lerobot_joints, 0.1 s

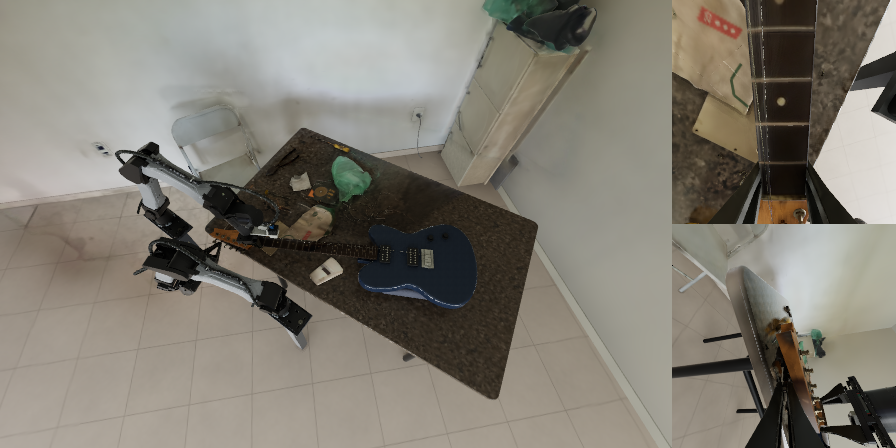R joints 111 146 81 -85 82 72, 40 41 20, 97 25 -7, 12 -18 98, 6. L joints -73 111 81 -40 -3 -9, 138 -103 62, 15 -29 -95, -89 -45 0, 40. Camera -112 -614 988, 43 30 -85, 58 -82 1
{"right_j1.pos": 111.4, "right_j2.pos": 146.3, "right_j3.pos": 81.0, "right_j4.pos": -84.8, "right_j5.pos": 81.9, "right_j6.pos": 72.2, "right_grip.pos": 7, "left_j1.pos": -72.6, "left_j2.pos": 111.3, "left_j3.pos": 80.5, "left_j4.pos": -40.4, "left_j5.pos": -3.1, "left_j6.pos": -8.8, "left_grip.pos": 43}

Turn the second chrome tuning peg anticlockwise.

{"right_j1.pos": 111.6, "right_j2.pos": 147.0, "right_j3.pos": 81.4, "right_j4.pos": -87.0, "right_j5.pos": 81.9, "right_j6.pos": 46.1, "right_grip.pos": 0, "left_j1.pos": -72.6, "left_j2.pos": 111.3, "left_j3.pos": 80.5, "left_j4.pos": -40.4, "left_j5.pos": -3.1, "left_j6.pos": -8.8, "left_grip.pos": 33}
